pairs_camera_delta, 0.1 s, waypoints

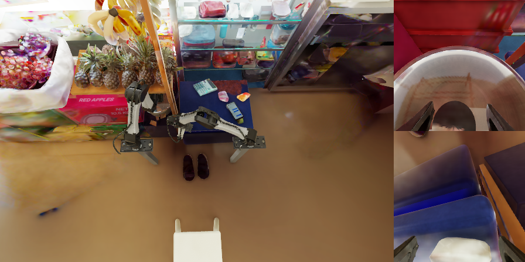R -95 -33 1520, 11 11 99, -95 -28 13, 93. L -312 -291 1495, -2 -56 83, 100 -2 1, 68. Camera 1498, 0 -33 -94

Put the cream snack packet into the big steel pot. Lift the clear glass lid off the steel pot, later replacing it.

R: position x=-2 y=-7 z=+4 rotation rx=+0.4 ry=-0.8 rz=+0.9 grip=-42 | L: position x=-2 y=+1 z=+1 rotation rx=-0.5 ry=+0.1 rz=+0.5 grip=-42
